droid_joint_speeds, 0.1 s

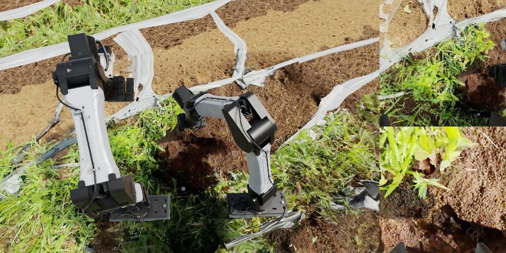R joints 36 115 73 -34 5 26, 336 20 363, 23 6 -97, 17 -98 -3, 66. L joints 13 77 99 -84 7 11, 276 252 674, 49 -2 -87, -1 -100 1, 95. Camera -162 44 1237, 49 -2 -87, -3 -100 1

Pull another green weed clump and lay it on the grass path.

[0.05, 0.09, 0.15, -0.03, -0.01, -0.06, 0.30, 0.00, 0.00, 0.00, 0.00, 0.00, 0.00, 0.00]
